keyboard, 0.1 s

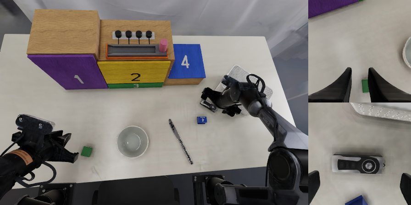R 326 648 202, 5 99 10, 84 1 -54, 99. L -225 497 45, 16 87 47, 95 0 -32, 19. Camera 707, 8 95 30, 100 -9 0

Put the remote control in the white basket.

-
